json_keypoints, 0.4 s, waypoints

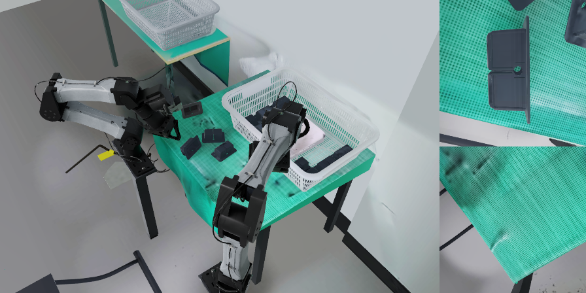R 235 -115 231, -1 34 -94, 81 -55 -21, 63. L 130 239 104, 45 -20 -87, 34 -86 37, 50. Camera -263 -656 1124, 37 56 -74, 84 -55 0
{"right": {"points": [236.2, -155.5, 343.8, 201.8, -92.0, 239.5, 268.7, -137.3, 222.5]}, "left": {"points": [76.5, 262.8, 208.6, 142.1, 208.6, 117.0, 118.2, 269.4, 90.9]}}

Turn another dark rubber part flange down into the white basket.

{"right": {"points": [236.2, -155.6, 343.9, 201.4, -91.8, 239.5, 269.4, -138.0, 222.4]}, "left": {"points": [109.6, 249.2, 136.8, 175.3, 196.5, 44.3, 150.4, 257.6, 18.9]}}
